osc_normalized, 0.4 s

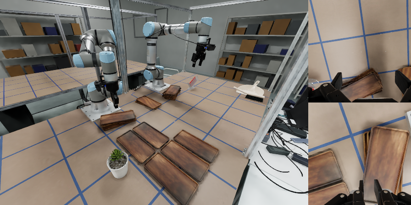R 303 -376 178, 0 0 -100, -95 31 0, 22. L 505 267 354, -6 -4 -100, -12 -99 5, 87. Camera 958 -691 592, -61 62 -50, 72 70 0

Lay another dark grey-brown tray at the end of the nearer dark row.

[0.000, -0.001, -0.001, -0.005, -0.006, 0.005, 0.49, 0.000, 0.000, 0.000, 0.000, 0.000, 0.000, -1.00]
